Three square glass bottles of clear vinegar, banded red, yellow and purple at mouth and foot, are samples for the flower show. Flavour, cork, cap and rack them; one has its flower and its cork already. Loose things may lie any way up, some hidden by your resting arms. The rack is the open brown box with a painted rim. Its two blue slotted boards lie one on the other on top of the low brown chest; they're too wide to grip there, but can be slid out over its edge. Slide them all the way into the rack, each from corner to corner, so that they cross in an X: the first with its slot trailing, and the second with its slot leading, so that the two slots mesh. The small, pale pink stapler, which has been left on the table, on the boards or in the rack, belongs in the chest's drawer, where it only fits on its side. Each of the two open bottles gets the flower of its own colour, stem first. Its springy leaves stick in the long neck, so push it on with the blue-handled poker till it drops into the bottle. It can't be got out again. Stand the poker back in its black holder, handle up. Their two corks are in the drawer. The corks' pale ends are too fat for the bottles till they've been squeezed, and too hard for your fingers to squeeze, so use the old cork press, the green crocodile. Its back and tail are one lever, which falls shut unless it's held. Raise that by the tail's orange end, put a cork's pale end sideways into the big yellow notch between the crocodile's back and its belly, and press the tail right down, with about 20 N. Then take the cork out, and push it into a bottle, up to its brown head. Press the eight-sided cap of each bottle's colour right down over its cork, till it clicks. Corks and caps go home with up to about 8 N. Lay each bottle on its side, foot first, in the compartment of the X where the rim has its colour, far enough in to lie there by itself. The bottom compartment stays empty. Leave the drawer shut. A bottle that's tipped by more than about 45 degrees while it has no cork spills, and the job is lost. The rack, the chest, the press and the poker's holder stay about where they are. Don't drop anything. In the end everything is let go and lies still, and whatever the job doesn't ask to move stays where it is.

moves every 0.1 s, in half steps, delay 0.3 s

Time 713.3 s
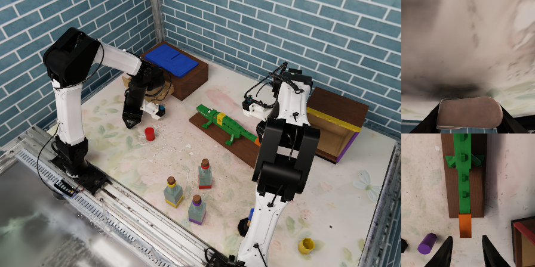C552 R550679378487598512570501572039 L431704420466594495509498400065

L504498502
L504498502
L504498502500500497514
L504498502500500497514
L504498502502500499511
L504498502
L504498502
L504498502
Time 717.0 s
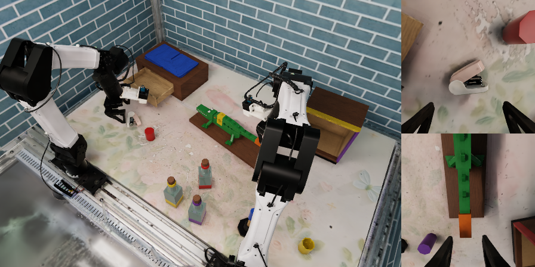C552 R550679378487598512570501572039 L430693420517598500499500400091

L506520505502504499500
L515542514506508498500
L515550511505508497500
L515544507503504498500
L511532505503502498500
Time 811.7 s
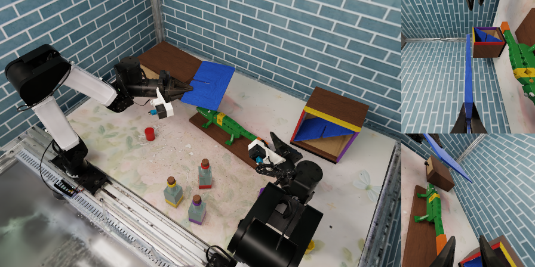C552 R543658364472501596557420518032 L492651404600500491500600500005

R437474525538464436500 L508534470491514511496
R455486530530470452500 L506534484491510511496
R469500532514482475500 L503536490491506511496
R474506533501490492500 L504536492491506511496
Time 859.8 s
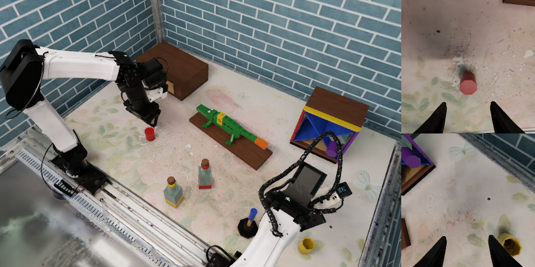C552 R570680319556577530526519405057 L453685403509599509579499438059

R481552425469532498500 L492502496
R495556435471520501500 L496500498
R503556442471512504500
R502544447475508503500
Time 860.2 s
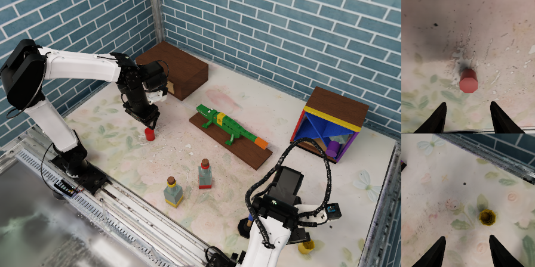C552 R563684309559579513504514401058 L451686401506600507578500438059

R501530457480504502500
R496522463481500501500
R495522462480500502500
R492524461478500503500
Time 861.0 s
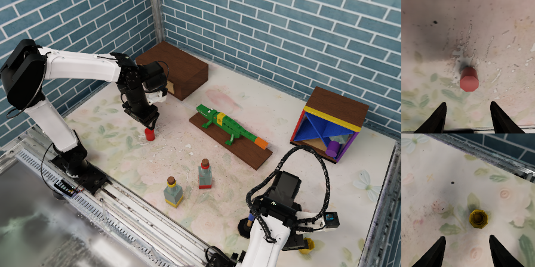C552 R564690305560580505497508400058 L451686401505600506578500437059

R497502490
R498502494
hold
hold
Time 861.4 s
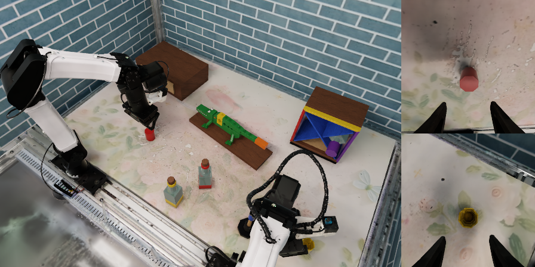C552 R563691302559581500497502400058 L451686401505600506578500437059

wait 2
R516510513507512495500 L510512507504502495500
R533520526513524494500 L521524512507502493500
R538530522511522495500 L522542514505502494500
R536536516508518497500 L515556511
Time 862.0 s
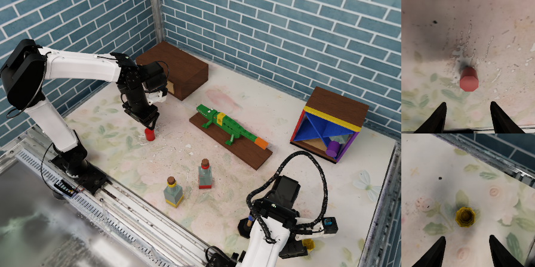C552 R563692301558581499497500400058 L451687401505600506578500437059

R527522510509510496500 L510554507
R519508513508504494500 L507546507
R514502517508500494500 L505538507502500499500
R513504515508498497500 L501534504
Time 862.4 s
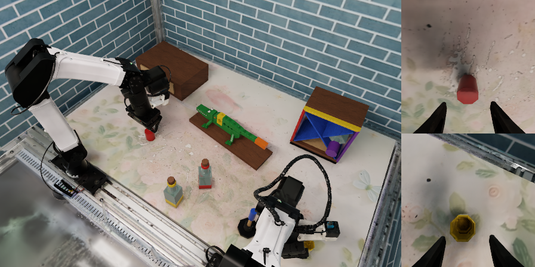C552 R566698300557582491488497401058 L452693402506600507578500437059

R518508514508498497500 L498526501
R520512515508498497500 L497516500
R515518511504498499500 L501506502
R512522506503498500500 L502504503
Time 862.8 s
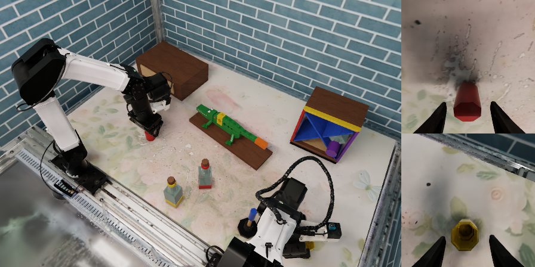C552 R568699301558581491486499401058 L452698402506600506577500437059

R509516509 L500504503
R506508513506498501500 L498504501
R504500517507498500500
R504500517508498501500
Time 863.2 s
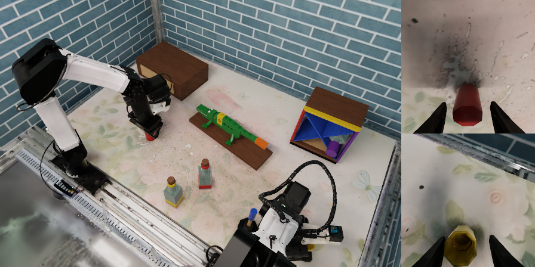C552 R570702299558581489485497401058 L453699402506600507577499437059

R504500517508498501500
R503500515508498501500
R502500516506498501500
R501500512
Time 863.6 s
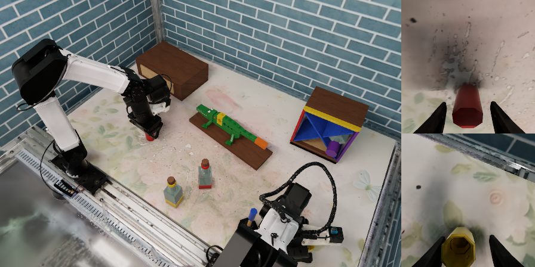C552 R570702299558581489485497401058 L453700402507600507577499436059

R501500509
R502496506
R502496506
R502496506
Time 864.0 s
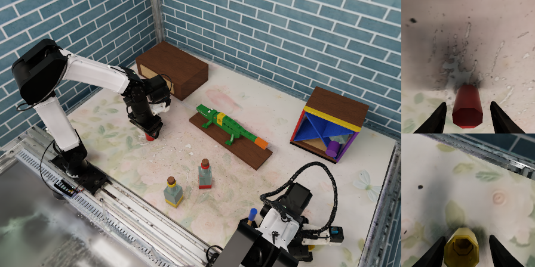C552 R570703300558581490485499401058 L453700402507600507577499436059

R502496503
R502496503
R502496503
hold
hold
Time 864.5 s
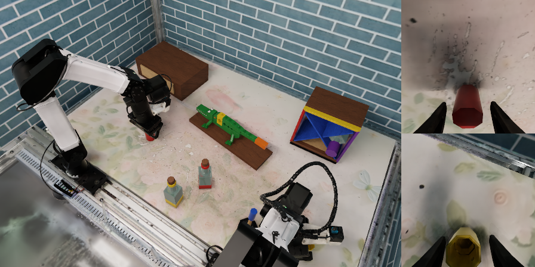C552 R570703300558581491485499401058 L453700402507600507577499436059

hold
hold
hold
R499500498500500500460 L499500498500500503460
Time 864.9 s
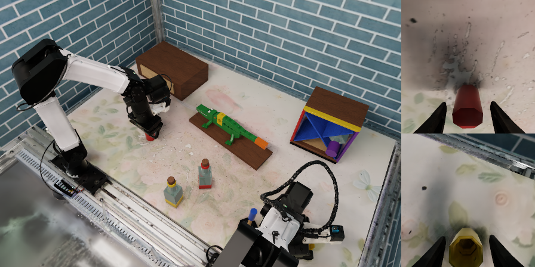C552 R571702301558581492485500401058 L452700402507600507577499436059

R499500498500500500460 L500500500500500503460
R499500498500500500475 L500500500498500501475
R499500498500500500484 L500500500498500501483
R499500498500500500484 L500500500498500501483
R499500498500500500484 L500500500498500501483
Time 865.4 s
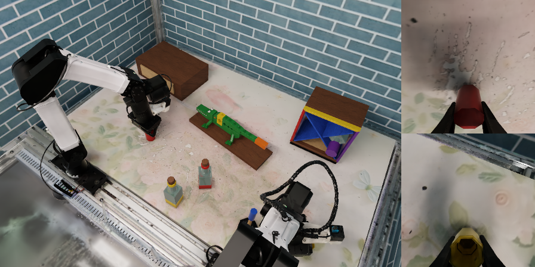C552 R571702301558581492485500401032 L452700402506600507577500436033

R492488489495500503490 L494488495498500504490
R486476480490500507490 L489478491495500506490
R487460485493500507490 L485458489496502508490
R491454491495500506490 L486440490495502506490
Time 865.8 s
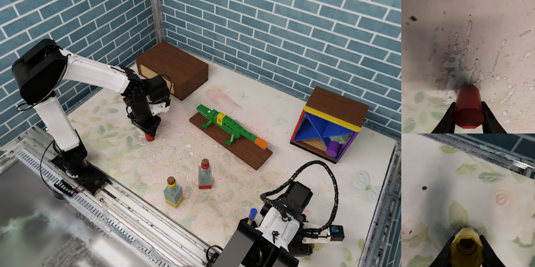C552 R571702301558581491485500401032 L452700402506600507577500437033

R478474486489496515490 L505412477498516504490
R463494479483492524490 L522392462498530501490
R434508469472480550490 L551384434500544500490
R415510463464468570490 L572384412499552498490
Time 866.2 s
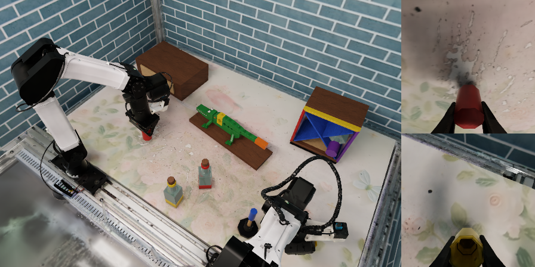C552 R570696300558581491485500401032 L450696401501600504577502436033

R414504473466454598490 L585396395498556501490
R416502479470444620490 L590408392498556504490
R452500498483448628490 L590428389497556507490
R480500517498452629490 L588436389497556510490
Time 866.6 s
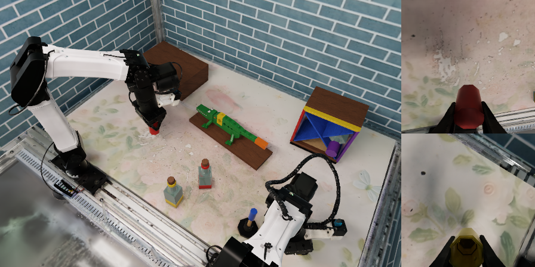C552 R563694298537592485498485401032 L464675390506600505557501418033

R510502527511468612490 L588440389497558507490
R526498536520482594490 L592442388498560504490
R524502530521492571490 L587456399498556501490
R519504523518500556490 L582466408497554500490
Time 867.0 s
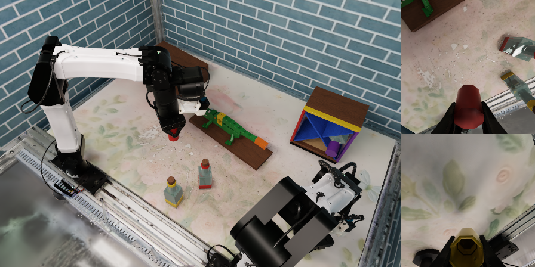C552 R567695300484597480523484404032 L483663372506600503528501404033

R499514508509502537490 L563488430497544500490
R487524499505502524490 L551502447498538497490
R467526492501500522490 L520516469497524500490
R465526488500500520490 L503522480496512501490
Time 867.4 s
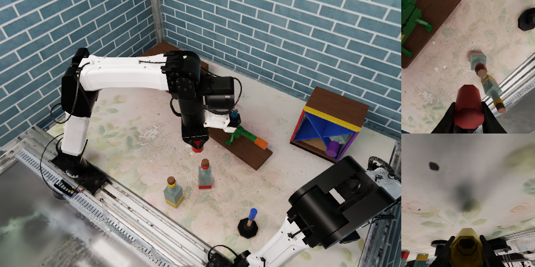C552 R577697305465593487526497403032 L498658359510600502504501400033

R462522488500498520490 L501514484497506500490
R465516488500498520490 L502508486
R469510490500498517490 L508494487495502493490
R469506490500500517490 L507494485495502493490
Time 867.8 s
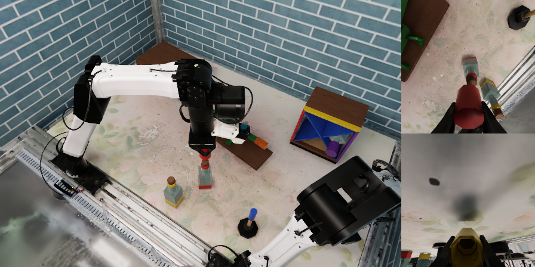C552 R578701306462592488525498403032 L501661355507600501493502400033

R469506490500500517490 L507494485495502493490
R466506490498500518490 L507494485495502493490
R469504490500500517490 L504494488497502495490
R477500492499500513490 L502492489
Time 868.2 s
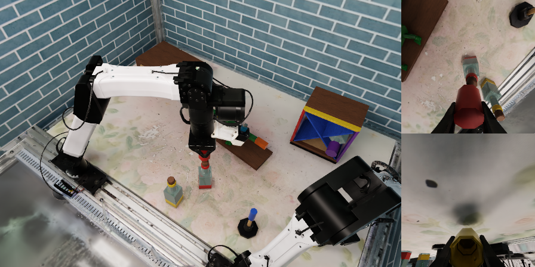C552 R578701306462592488525498403032 L501662355507600501493501400033

R485496493499500508490 L501490494
R490496497 L499490498
R493498497 L498490501
L498492501
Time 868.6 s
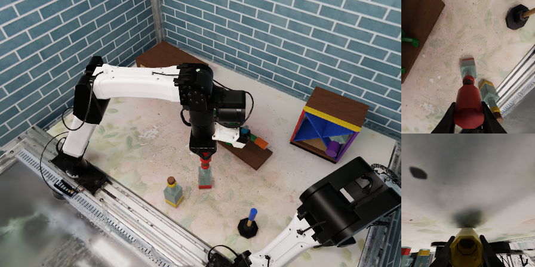C552 R575702305457589489525500403032 L502662354508600500492500400033

L498492501
hold
hold
hold
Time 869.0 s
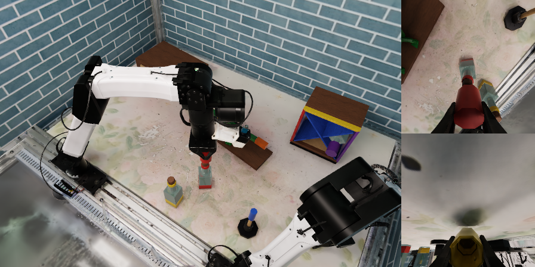C552 R574702305455589488525500403032 L502661353510600499492500400033

hold
R500500500500500500519 L505510504499500498490
R500500500500500500519 L509518506499498496490
R502484499500500503515 L505526507499498498490
R502468499497500507500 L499526506500500500490
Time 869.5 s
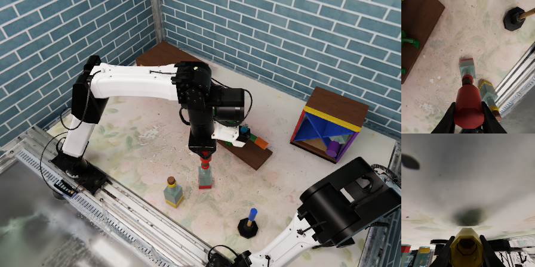C552 R574702305455588488525500403034 L502661353510600499492500400033

R517458503500500503500 L502514503
R533454508500500497500 L503504505
R534456513505500479500 L505498504
R529456514507502465500 L505496504
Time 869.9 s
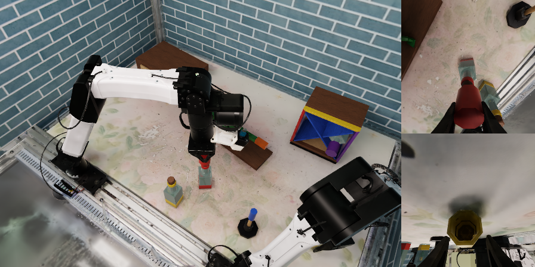C552 R573700304453587487526499403050 L501665353508600499492500400033

R514446510513502442500 L503498505
R511432509520504417500 L502498503
R497434502524506402507 L502498503
R494442499526508395507 L502498503
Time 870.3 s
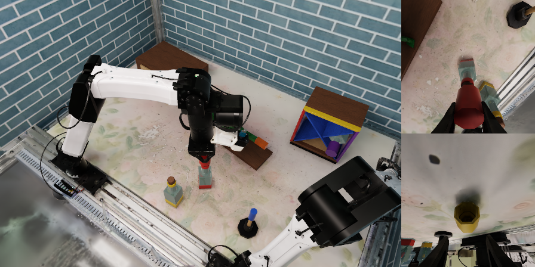C552 R576695305458590489525500403050 L502665353509600499492500400033

R497462495524510399506 L501498504
R503474498524510402500
R520486508525510411500
R532492514527510417500
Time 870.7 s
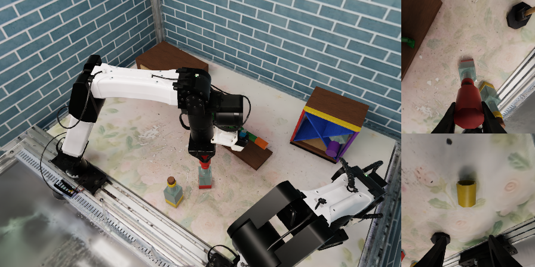C552 R564685302502600500526500403057 L502665354509600499491500400033

R547498525526508430500
R555502532526504440500
R557502528520506459500
R552506522513508474500
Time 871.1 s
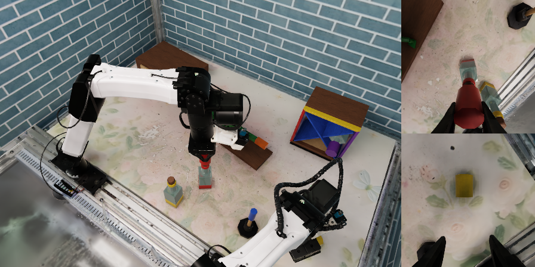C552 R559689300531595508528498404058 L502665354510600499491500400033

R549490524514508478500
R547480525514506478500
R545472525515506477500
R542470524515506477500
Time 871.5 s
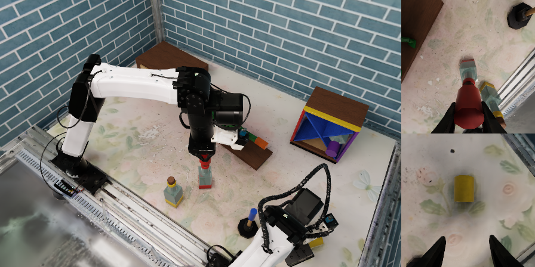C552 R560695299540591510529498404058 L502665354510600499491500400033

R541470523514504478500
R539470521514504478500
R537474521512504479500
R529478516510504483500
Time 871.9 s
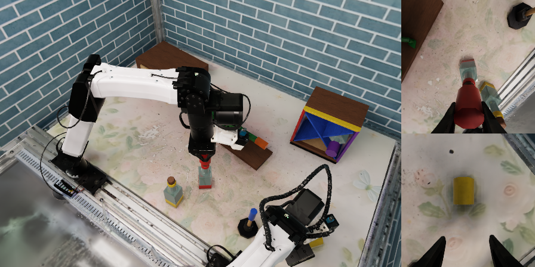C552 R561695300541591510528498404058 L502665354510600499491500400033

R522484514507502490500
R514490510505502494500
R506494505
R502494503
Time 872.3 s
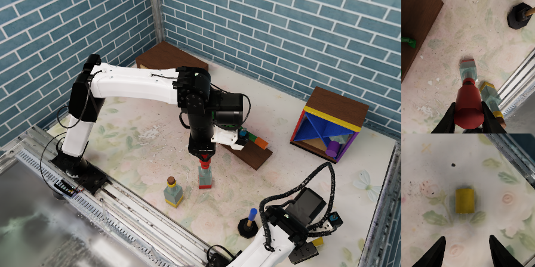C552 R564693301546588512527499404058 L502665354510600499491500400033

hold
hold
R516500513505498497500 L504508499
R535502524509498491500 L509514499499500496490
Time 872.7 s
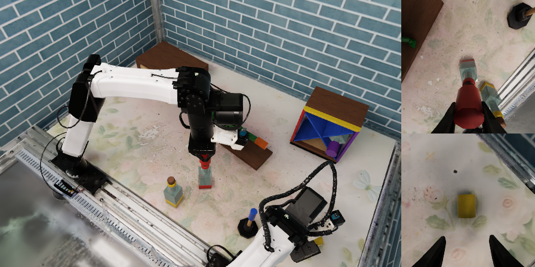C552 R566693302548587513526500403058 L502665354510600499491500400033

R546514526509498491500 L509520499
R543530523504496495500 L506524498
R528538515500496500500 L506524498
R514536510500494503500 L504524499500500500490
R505526507502494503500 L497528500501500504490
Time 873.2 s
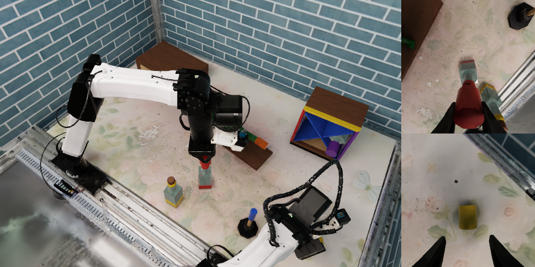C552 R571693304552585514524502403058 L502667354510599499491500400033

R502520506502494503500 L493530500500500507490
R497518507502494503500 L486542500502500513490
R499518508502492503500 L483548500502500516490
R501520509503492500500 L480552502502500520490
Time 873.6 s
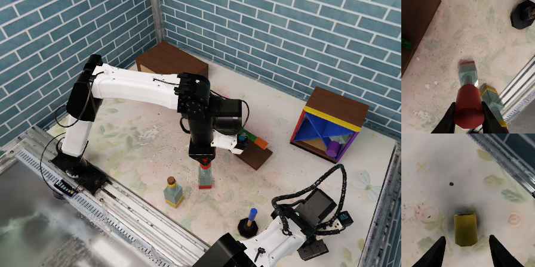C552 R574698304551585512523500403058 L502670354510600499491500400033

R505524511503494500500 L475562503502498523490
R501532504501494504500 L477560502502500523490
R496536501499494508500 L477560502502500523490
R494528499500494507500 L480562502501500519490
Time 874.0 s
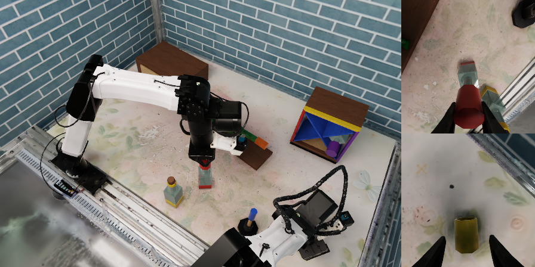C552 R575700305551585513523501403058 L502671354510600499491500400033

R492518503501494504500 L484566502502500516490
R492512506501494504500 L486562500502500516490
R491510504501494504500 L490546500501500512490
R490510503501494504500 L493532500501500509490
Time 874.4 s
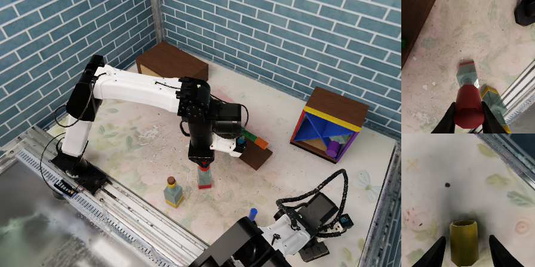C552 R576703304550586511522500403058 L501674354508600499491500400033

R490510503501494504500 L500518500501500504490
R490510503501494504500 L503510500500500500490
R492508503 L507500500500500497490
R497504502 L506500498
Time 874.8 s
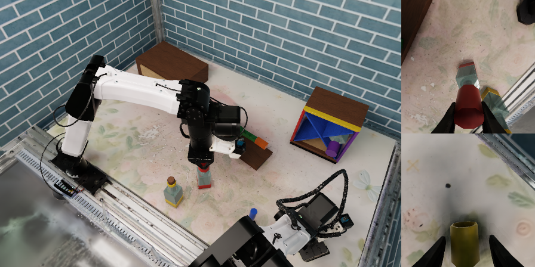C552 R576703305550586512523500403058 L501675354509600499491500400033

L506500498
L504500499
L506500501
L506500501
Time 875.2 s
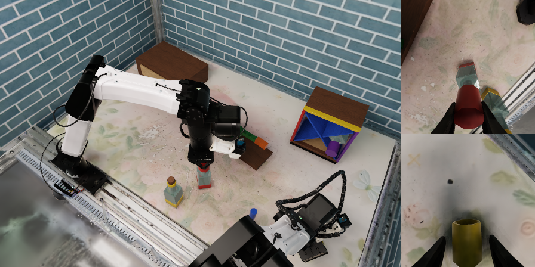C552 R575704305548587513525501403058 L501675354509600499491500400033

L506500501
L504500499
L504500499
L504500499
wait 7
R499500498500500500460 L503502500500498500518
R500500500500500500460 L503500500500498500518
R500500500500500500475 L501500502500498500515
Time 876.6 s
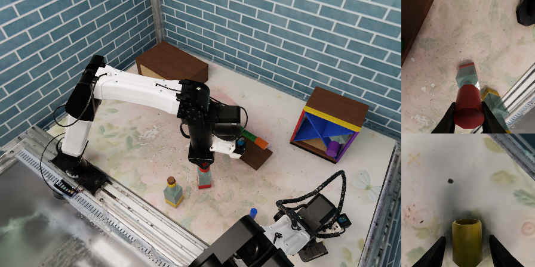C552 R575704305548587514525501403058 L501675354509600499491500400033

R500500500500500500483
R500500500500500500483 L494502502
R500500500500500500483 L496502501
R490490493495500503490 L486492500500500507500
